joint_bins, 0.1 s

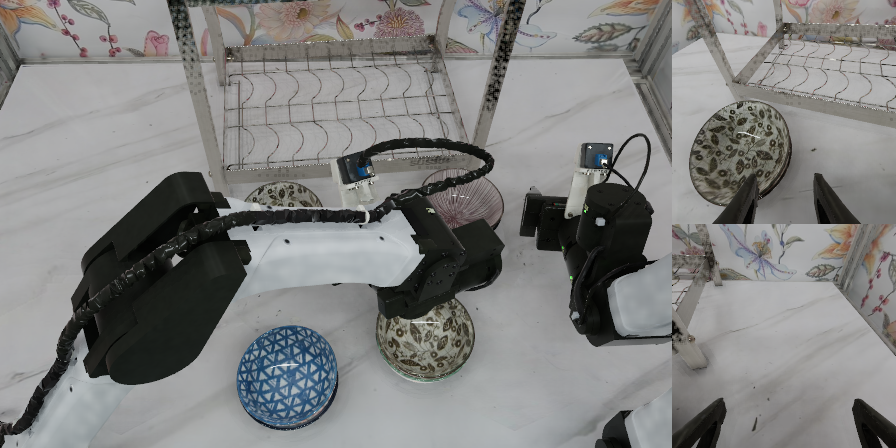R joints 2 91 15 55 11 0, 367 -326 80, 92 -17 -35, -15 -99 8, 93. L joints -65 129 98 -65 -64 -90, 311 -9 111, 80 41 -43, 42 -90 -9, 41. Camera -123 -3 708, 58 -1 -81, -1 -100 0

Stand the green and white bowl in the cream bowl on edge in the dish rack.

128 128 128 128 128 128 255 128 130 130 126 128 126 112
